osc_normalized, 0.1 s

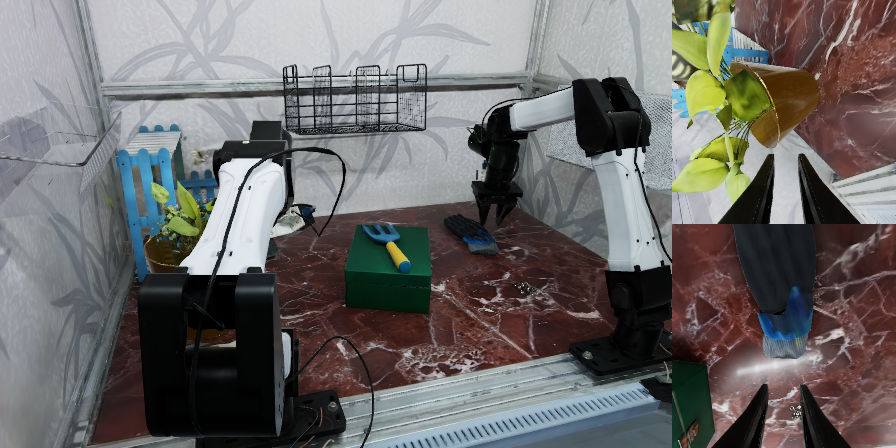R 411 -282 95, 10 -2 -99, -25 -97 0, 31. L 182 336 207, 65 30 -70, -66 -24 -71, 27. Camera -469 337 530, 88 -23 -40, -26 -97 0

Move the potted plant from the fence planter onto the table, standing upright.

[0.000, 0.000, 0.000, 0.000, 0.000, 0.000, 0.33, 0.000, 0.000, 0.000, 0.000, 0.000, 0.000, 0.38]
